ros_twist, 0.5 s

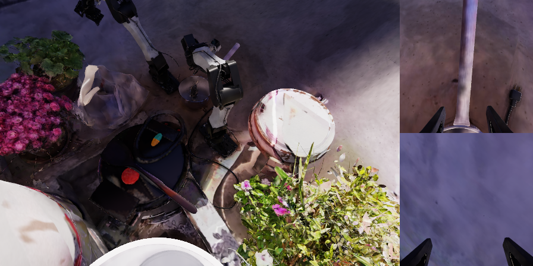R 134 -747 132, 12 -46 -88, -54 71 -45, 86. L -183 -39 144, -67 -11 -73, -20 98 4, 51. Camera 332 528 943, -28 -35 -89, -79 61 0

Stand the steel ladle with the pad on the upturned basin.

right_twist: {linear: {x: 0.000, y: 0.000, z: 0.000}, angular: {x: 0.00, y: 0.00, z: 0.00}}
right_gripper: {position: 0.085}
left_twist: {linear: {x: -0.016, y: 0.001, z: -0.089}, angular: {x: -0.03, y: 0.19, z: -0.08}}
left_gripper: {position: 0.052}
